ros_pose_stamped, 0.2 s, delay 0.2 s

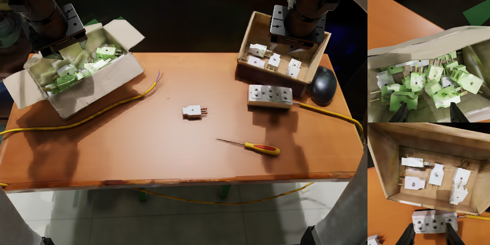R 438 -241 132, 26 -4 -97, -26 -97 -3, 38. L 441 228 131, 24 2 -97, 45 -89 9, 50. Camera 28 3 564, 46 -3 -89, -4 -100 1
right_pose: {position: {x: 0.4378, y: -0.2409, z: 0.1319}, orientation: {x: 0.983, y: -0.131, z: 0.132, w: 0.003}}
right_gripper: {position: 0.0378}
left_pose: {position: {x: 0.4413, y: 0.2282, z: 0.1311}, orientation: {x: 0.964, y: 0.234, z: 0.121, w: 0.020}}
left_gripper: {position: 0.0498}

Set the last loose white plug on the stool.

right_pose: {position: {x: 0.4376, y: -0.2409, z: 0.1319}, orientation: {x: 0.983, y: -0.131, z: 0.132, w: 0.003}}
right_gripper: {position: 0.0371}
left_pose: {position: {x: 0.4391, y: 0.2470, z: 0.1364}, orientation: {x: 0.939, y: 0.321, z: 0.121, w: -0.006}}
left_gripper: {position: 0.0507}
